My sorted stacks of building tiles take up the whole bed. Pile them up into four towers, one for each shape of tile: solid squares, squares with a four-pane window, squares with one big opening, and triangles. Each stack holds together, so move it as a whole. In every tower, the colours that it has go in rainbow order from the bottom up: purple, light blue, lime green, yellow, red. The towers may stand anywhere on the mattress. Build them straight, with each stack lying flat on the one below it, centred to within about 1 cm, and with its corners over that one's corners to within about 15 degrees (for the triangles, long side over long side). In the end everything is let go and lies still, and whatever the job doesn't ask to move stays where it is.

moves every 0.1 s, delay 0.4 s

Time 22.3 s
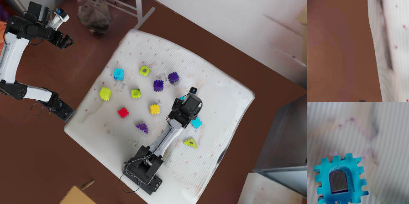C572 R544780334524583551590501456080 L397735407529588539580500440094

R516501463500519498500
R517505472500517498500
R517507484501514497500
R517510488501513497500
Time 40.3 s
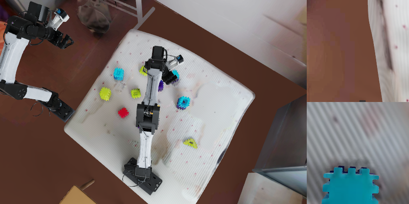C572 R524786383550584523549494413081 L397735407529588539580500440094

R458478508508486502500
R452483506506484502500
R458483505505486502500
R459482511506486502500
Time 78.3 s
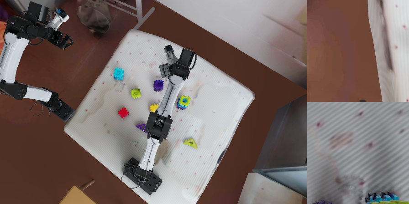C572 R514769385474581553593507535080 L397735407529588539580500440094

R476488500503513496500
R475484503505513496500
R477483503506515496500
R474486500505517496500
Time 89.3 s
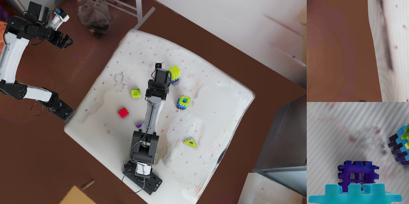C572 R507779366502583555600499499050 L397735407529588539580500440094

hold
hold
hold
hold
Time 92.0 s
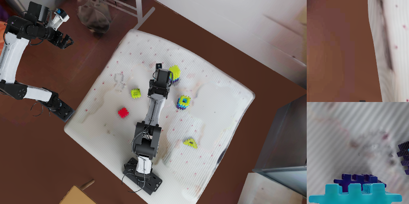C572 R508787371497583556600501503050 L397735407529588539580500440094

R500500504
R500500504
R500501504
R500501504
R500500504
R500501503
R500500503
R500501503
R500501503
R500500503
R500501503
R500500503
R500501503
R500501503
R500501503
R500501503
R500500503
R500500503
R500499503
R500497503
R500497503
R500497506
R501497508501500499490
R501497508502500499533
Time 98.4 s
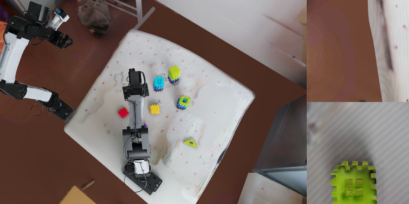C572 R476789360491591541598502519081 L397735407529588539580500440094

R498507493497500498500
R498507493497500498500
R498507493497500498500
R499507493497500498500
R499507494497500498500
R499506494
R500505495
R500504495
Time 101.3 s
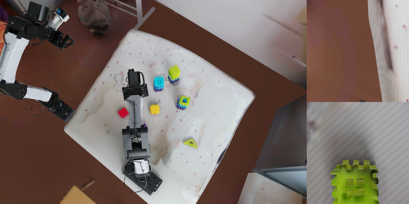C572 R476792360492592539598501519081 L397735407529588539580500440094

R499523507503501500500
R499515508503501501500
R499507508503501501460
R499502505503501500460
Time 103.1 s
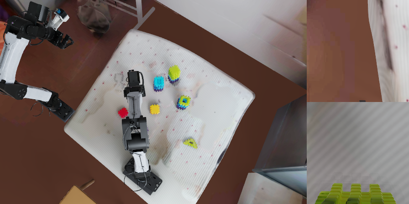C572 R475794365493592538598501517049 L397735407529588539580500440094

R539455484497508499490
R549469486498508499490
R546480487498506500490
R543482490500503500490
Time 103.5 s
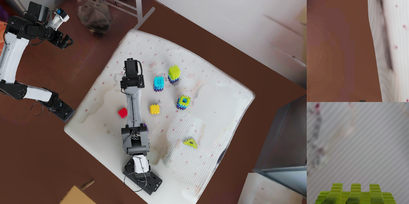C572 R476772367494591541599501513049 L397735407529588539580500440094

R541480495502502500490
R538480499503501500490
R527482499503500500490
R519492502
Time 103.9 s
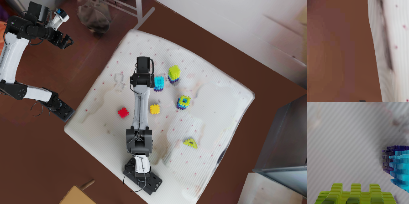C572 R492769364499593537600500503049 L397735407529588539580500440094

R513501504
R511505506501499501490
R512506507
R512505508
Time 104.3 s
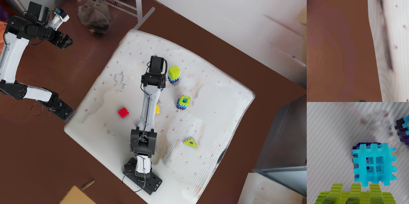C572 R503766364501592538600499499049 L397735407529588539580500440094

R508501506
R505502506
R503504505
R503506505
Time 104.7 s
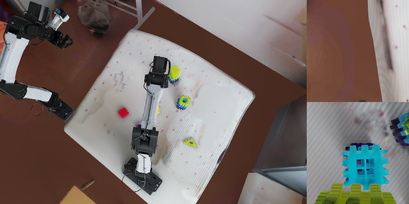C572 R506769365501593538600499500049 L397735407529588539580500440094

R503508505
R503507505
R503504504
R503501503
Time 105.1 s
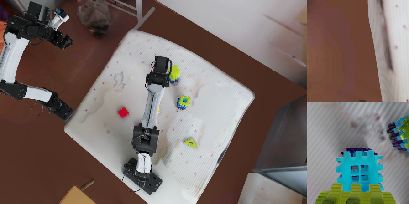C572 R507770366501592539600499500049 L397735407529588539580500440094

R503500502
R503500501
R503500501
R503500500
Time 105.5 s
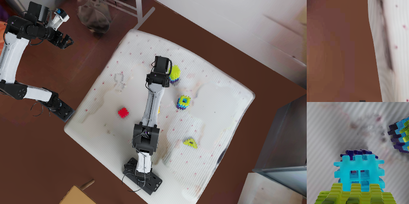C572 R507772367501592538600499500049 L397735407529588539580500440094

R502500500
R502500500
R502499501
R503498501
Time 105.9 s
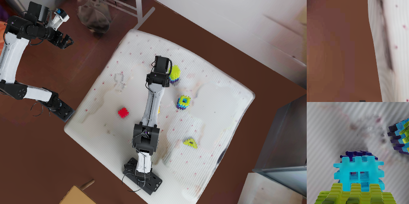C572 R507772367501592539600499500049 L397735407529588539580500440094

R503498501
R502498501
R503499501
R503498501
R502498501
R502498501
R502498501
R502498501
R503498501
R503498501
R502498501
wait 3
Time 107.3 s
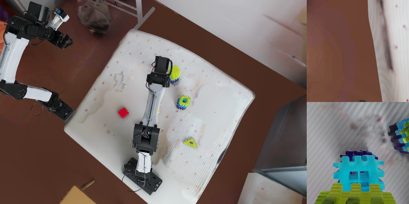C572 R507772367500592539600500500049 L397735407529588539580500440094

hold
R501504507
R501509512
R501509512
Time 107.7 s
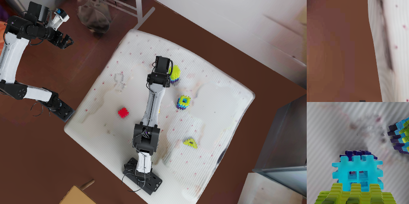C572 R507772367500592539600500500049 L397735407529588539580500440094

R501508512
R500505510
R500503510503500500490
R499505509
R499504506
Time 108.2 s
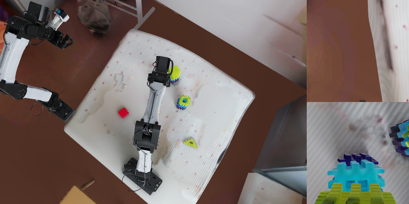C572 R508777369499593537600500500049 L397735407529588539580500440094

R499506504
R498507502
R498510501
R498512499
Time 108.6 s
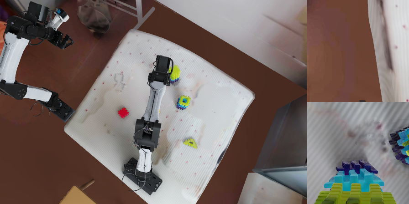C572 R508778371500592539600500500049 L397735407529588539580500440094

R498511498
R498507499
R498505499
R498505499
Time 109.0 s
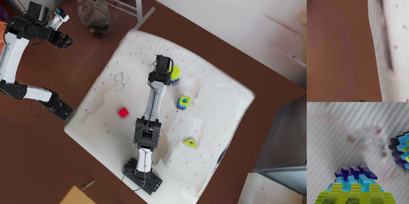C572 R508779372500592540600500501049 L397735407529588539580500440094

R498505498
R498505498
R498505498
R498505498
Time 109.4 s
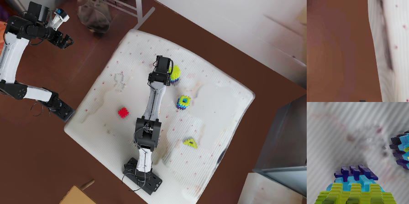C572 R508780372500592540600500501049 L397735407529588539580500440094

R498505498
R498505498
R498505498
R498505498
R498504498
R498503499
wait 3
R498502499
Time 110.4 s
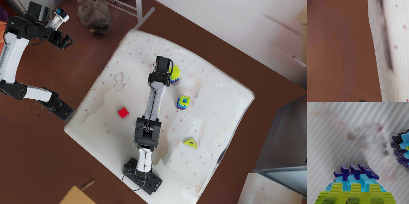C572 R508781372500592539600500501049 L397735407529588539580500440094

R497502499
R498501500500500500534
R499500500500500500534
R499500499500500500523
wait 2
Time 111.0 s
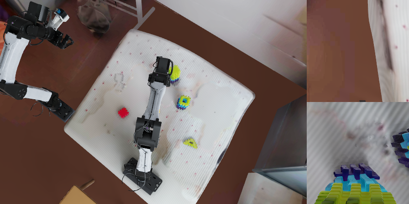C572 R508781372500592539600500501058 L397735407529588539580500440094

hold
R499489499
R499479499
R499462499
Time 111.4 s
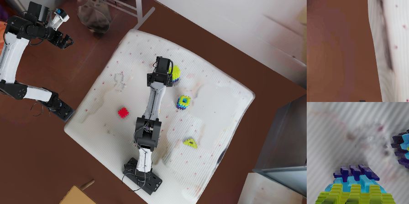C572 R508782372500592540600500501081 L397735407529588539580500440094

R499447500502500500500
R498454490502500500500
R496470478501500500500
R494491461501500501491
R493495453505500501491
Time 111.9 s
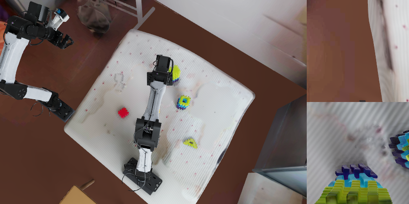C572 R508773373500591542600500501081 L397735407529588539580500440094

R495492460509499500495
R498489470514500499500
R501492476517499498500
R500499472516499498500
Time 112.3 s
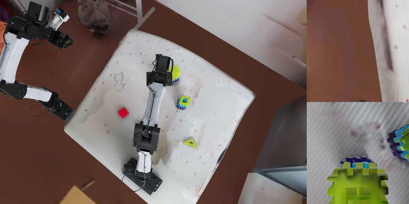C572 R506773363498592539600501501073 L397735407529588539580500440094

R500500472517499498500
R500498474518498498500
R500497475518498498500
R499499476518498498500
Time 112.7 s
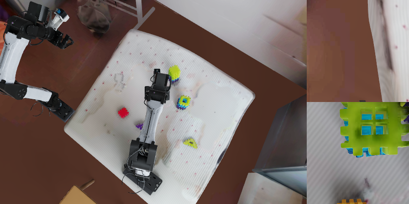C572 R504776349498589545600502501073 L397735407529588539580500440094

R499503477517498498500
R499504479516498498500
R500498490513498498500
R501499501512498497500
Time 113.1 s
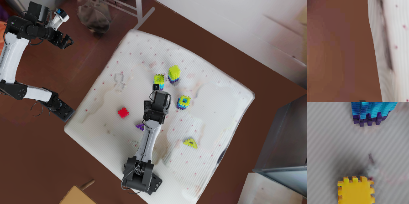C572 R503782336497584555600503501073 L397735407529588539580500440094

R501501508511498497500
R501507507509498498500
R501505506508499498500
R502501508509499498500
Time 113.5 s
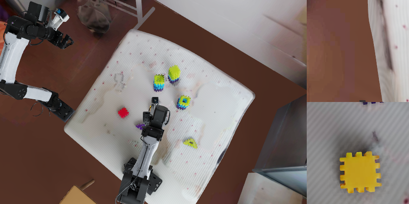C572 R502787329497579562600503502073 L397735407529588539580500440094

R503498508507499498500
R503498509506499498500
R503498510505500498500
R503500509504500498500
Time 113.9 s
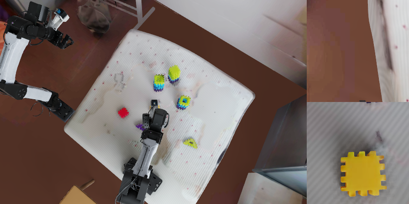C572 R501792328497576565600502503073 L397735407529588539580500440094

R502502508504500498500
R502501508504500499500
R503499506504500499500
R502495506503500499500
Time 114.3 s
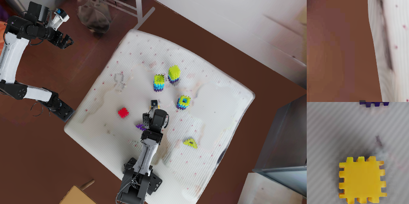C572 R501793330497575566600502503073 L397735407529588539580500440094

R502494505503500499500
R501494504503500499500
R502494504503500499500
R501494504
